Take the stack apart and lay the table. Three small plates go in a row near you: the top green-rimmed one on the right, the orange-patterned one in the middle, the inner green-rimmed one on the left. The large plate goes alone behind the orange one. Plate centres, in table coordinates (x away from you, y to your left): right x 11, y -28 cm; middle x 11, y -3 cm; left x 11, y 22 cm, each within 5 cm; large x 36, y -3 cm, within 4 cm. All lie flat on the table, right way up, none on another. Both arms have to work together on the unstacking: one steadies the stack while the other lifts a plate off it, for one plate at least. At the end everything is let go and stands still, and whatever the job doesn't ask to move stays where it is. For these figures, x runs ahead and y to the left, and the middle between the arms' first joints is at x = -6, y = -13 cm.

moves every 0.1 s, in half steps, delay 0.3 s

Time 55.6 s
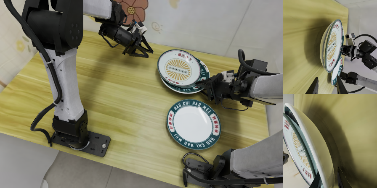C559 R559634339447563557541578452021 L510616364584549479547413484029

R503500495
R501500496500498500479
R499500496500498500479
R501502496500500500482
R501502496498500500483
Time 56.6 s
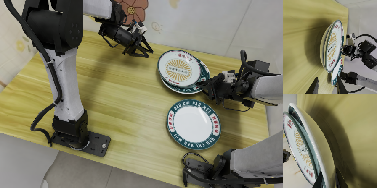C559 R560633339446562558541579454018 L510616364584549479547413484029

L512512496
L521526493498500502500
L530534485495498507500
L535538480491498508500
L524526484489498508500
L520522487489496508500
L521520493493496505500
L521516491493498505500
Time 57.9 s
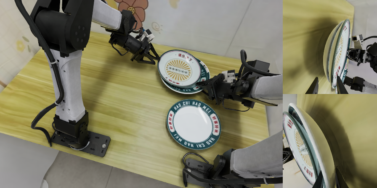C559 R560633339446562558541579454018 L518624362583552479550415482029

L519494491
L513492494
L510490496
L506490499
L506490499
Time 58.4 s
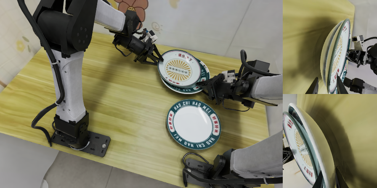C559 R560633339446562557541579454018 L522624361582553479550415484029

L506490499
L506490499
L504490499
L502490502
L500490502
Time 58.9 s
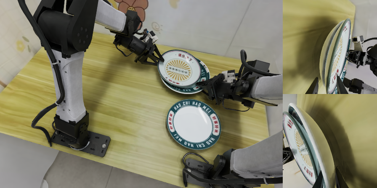C559 R560633339446562557541579454018 L522624360582553478551415485029

L500490502
L502490502
L500490502
L500490502
L500492502504500497470
L500494502502500498470
L500496500500500498490
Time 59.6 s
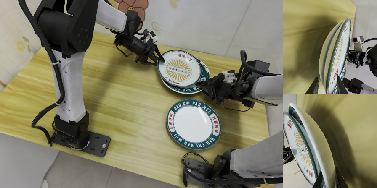C559 R560633339446562557541579454018 L522624360582553478551415486029

L502494498499500496491
L502494498499500496491
L502494498
L502492498
L502492498
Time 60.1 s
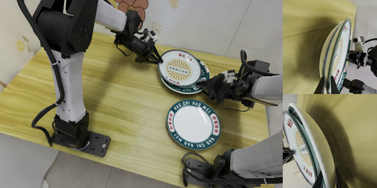C559 R560633339446562557541579454018 L522624361582554480552416485010

L502494498
L502494500
L502492500
L502494500
L502494500
L502494500
L502494500
L502494500
L502494500
L502494500
L502496500
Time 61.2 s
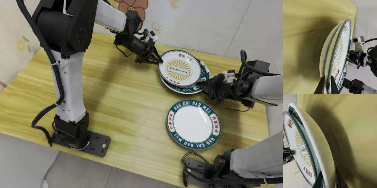C559 R560633339446562557541579454018 L522624361582554479552416485010

hold
hold
hold
hold
hold
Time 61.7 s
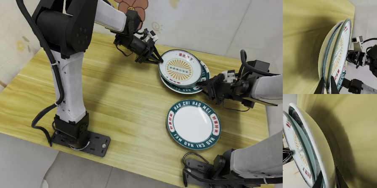C559 R560633339446562558541579454018 L522624360582553479551415485010

L496490501498500498491
L494480501497498496491
L492468501495498493491
L492460501494498491491
L488458504492496489491
L487458510492494489491
L485458510492494489491
L487458510492496491491
L491468509495496493491
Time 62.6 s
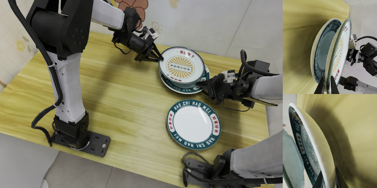C559 R560633339446562558541579454018 L521618359585548478547412488010

L496476513
L498482514
L498486514
L499488516
L498490514
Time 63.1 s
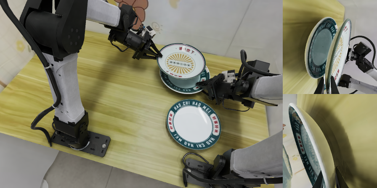C559 R560633339446562558541579454018 L520614359587544477544410493010

L500492510
L501498504
hold
hold
hold
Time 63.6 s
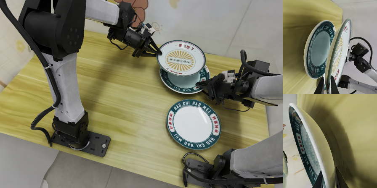C559 R560633339446562558541579454018 L520612360588544479543410493010

L479504483
L460504466500498500491
L439506447
L430510432500498500491
L439514437502498500491
L441518435
L438518431502500498491
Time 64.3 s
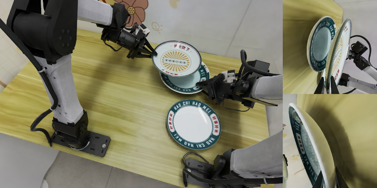C559 R560633339446562558541579454018 L512611356588543481543410495010

L441518435502500498491
L441518435
L438518431504500497491
L443520434
L443520434506502497491
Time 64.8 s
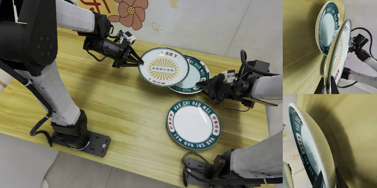C559 R560633339446562558541579454018 L500611346589543485543410496010

L442520430506502499491
L445522432506502499491
L442524430506504501491
L440528427506506501491
L444530426505508503491
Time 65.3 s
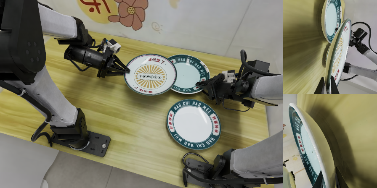C559 R560633339446562558541579454018 L487610335591541489541409499010

L443534424507510505491
L442538416505510503491
L453536420501512504491
L465552423498516502491
L474566425494518501491
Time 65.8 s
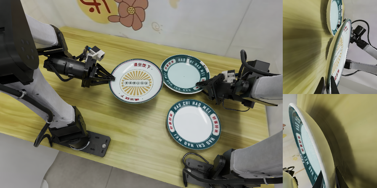C559 R560633339446562558541579454018 L474612327592540498540408499010

L485558432488518500491
L498560439486518498491
L508558448486518498491
L510558450481514495491
L514538447479514495491
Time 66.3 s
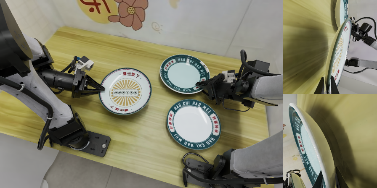C559 R560633339446562558541579454018 L467619323590543500543410492010

L514534447479512495491
L514534449479512495491
L514534449479512493491
L516530447479512493491
L516526447479512495491
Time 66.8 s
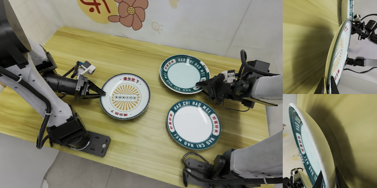C559 R560633339446562558541579454018 L466627323590544500544411490010

L516524447479512495491
L516526447479512495491
L516528447477510496491
L515524445477510496491
L517516445477512494491
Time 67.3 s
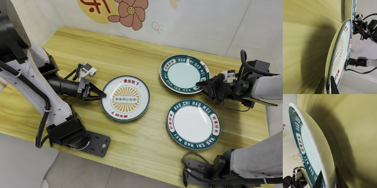C559 R560633339446562558541579454018 L466630323590544499543410490010

L517512445477512494491
L516512447479510495491
L516510447479512495491
L516510447479512495491
L511510456483510497491
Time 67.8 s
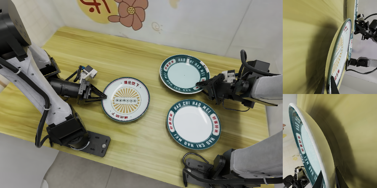C559 R560633339446562558541579454018 L466632323590543499543410491010

L507504470489508498491
L503500483494504499491
L504500485494504499491
L504502485494502499491
L504500489
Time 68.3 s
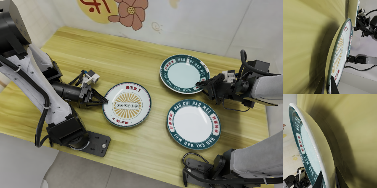C559 R560633339446562558541579454018 L468633318591542494541409495010

L503500493
L503502493
L503502493
L503500493
L503500493
L503500495
L501500496
L501500496
L501500496
L501500496
L501500496
L501500496498500498521
L501500496498500498521
L501500496498500498516
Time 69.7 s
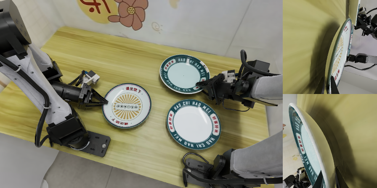C559 R560633339446562558541579454018 L468633317590542492542409495010

L501502496
L502502498
L501502496
R500482500 L497498496
R500464502 L492496499
R497436507500502500490 L482492501
R500500500500500500490 L500500500500500500500
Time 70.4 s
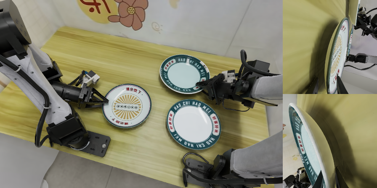C559 R560633338446562557541578453018 L468633317591542492541409496029

R500500500500500500490
R496504501 L500498502
R496500499 L500496502
L498496502
L499496504
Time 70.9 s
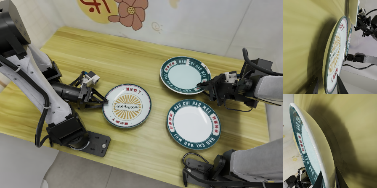C559 R560631336448565555540576449018 L468632316591541491540409497029

L499494506
L507500505
L514508510507500503500
L512508510507500503500
L510504511
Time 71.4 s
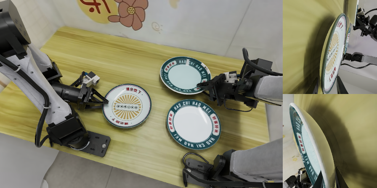C559 R560631336448565555540576449018 L468631315592539490539408500029

L508504509
L508504509
L508504509
R498482502 L504502510
R499466504 L498500511
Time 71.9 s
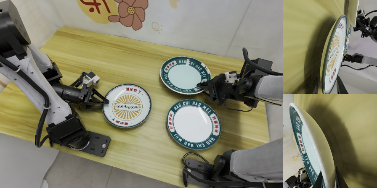C559 R560631336448565555540576448018 L469632316591540492540408500029

R500500500500500500490 L500500500500500500500
R500500500500500500490 L500500500
hold
hold
L500498500
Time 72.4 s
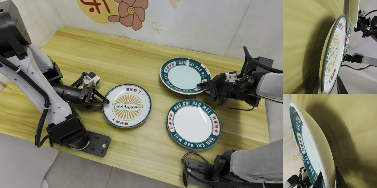C559 R559630335446566552539574446018 L469631316592539492540408500029

L500496500
L500494502
L508500501
L508500501505504505500
L507500503510504513500
L501500506511504520500
L489498520515502530500
L473498537522500533500
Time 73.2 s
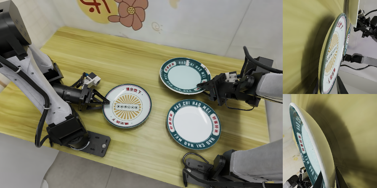C559 R559630335446566552539574446018 L471631313591539490539408502029

L463496546524500535500
L455490546523500529500
L448482545523502527500
L437472549524502523500
L426464558530502522500
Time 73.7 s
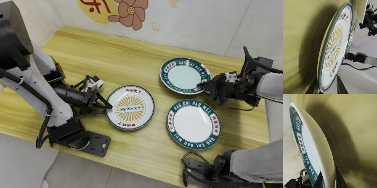C559 R559630335446566552539574446018 L472631309587547487548412504029

L436474557534504521500
L449488551536506523500
L459496545534506521500
L463494546532504521500
L463494546529502520500
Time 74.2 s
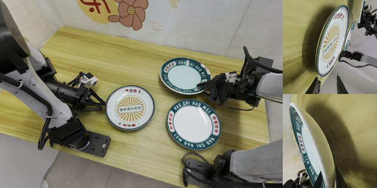C559 R559630335446566552539574446018 L467626310587547486549413507030

L463494546529502520500
L470494539525502516500
L478496528518500511500
L488498516509500507500
L493498509505500503500
